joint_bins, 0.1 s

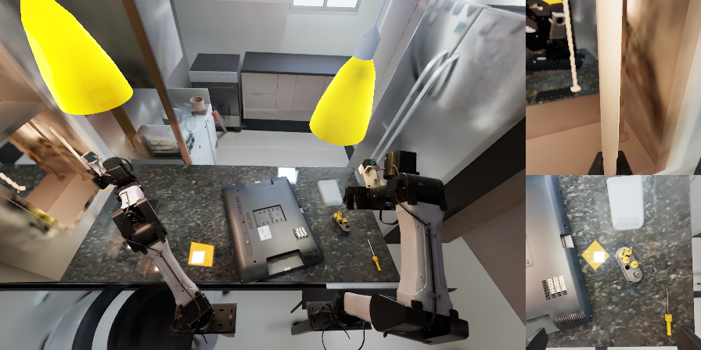R joints -14 77 97 -83 -6 -11, 275 -279 306, 47 -1 -88, -2 -100 0, 95. L joints 38 141 113 25 -33 0, 481 728 218, 32 95 -3, 95 -32 -2, 10. Camera -76 59 838, 65 -4 -76, -2 -100 3

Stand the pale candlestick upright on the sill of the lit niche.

128 128 128 128 128 128 255 128 128 128 129 128 128 0
